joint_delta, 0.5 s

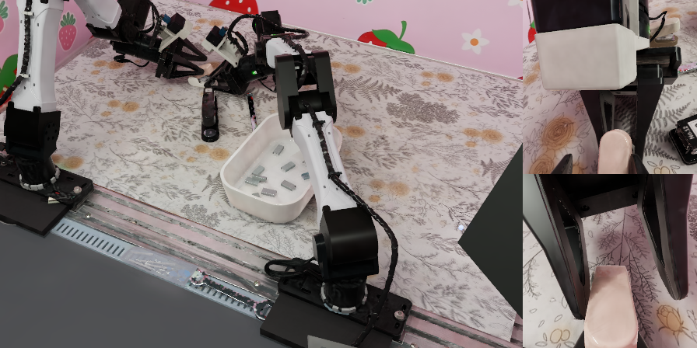R joints 37 170 149 -31 -53 -45, 432 184 12, -17 86 -47, 98 20 1, 26. L joints 8 122 60 7 64 64, 431 215 51, 38 -86 -34, -92 -33 -21, 42. Camera -535 -444 795, 65 34 -69, 45 -89 -2

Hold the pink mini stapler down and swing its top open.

R500512524480492495474 L547465529381526577501
